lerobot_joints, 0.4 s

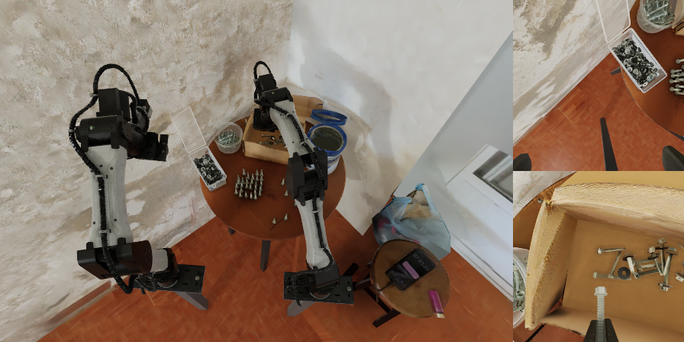R joints 21 138 136 -68 1 21, 510 -39 125, 32 9 -94, 1 -100 -9, 4. L joints 13 77 98 -85 5 12, 272 273 307, 44 0 -90, -1 -100 -1, 94. Camera -167 -43 999, 49 3 -87, 7 -100 1
{"right_j1.pos": 20.8, "right_j2.pos": 137.9, "right_j3.pos": 135.7, "right_j4.pos": -68.3, "right_j5.pos": 1.5, "right_j6.pos": 20.9, "right_grip.pos": 4, "left_j1.pos": 12.6, "left_j2.pos": 77.4, "left_j3.pos": 97.6, "left_j4.pos": -84.8, "left_j5.pos": 5.3, "left_j6.pos": 11.8, "left_grip.pos": 100}

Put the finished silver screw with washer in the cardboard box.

{"right_j1.pos": 20.1, "right_j2.pos": 140.3, "right_j3.pos": 130.3, "right_j4.pos": -61.6, "right_j5.pos": 1.1, "right_j6.pos": 20.4, "right_grip.pos": 0, "left_j1.pos": 12.6, "left_j2.pos": 77.4, "left_j3.pos": 97.6, "left_j4.pos": -84.8, "left_j5.pos": 5.3, "left_j6.pos": 11.8, "left_grip.pos": 100}
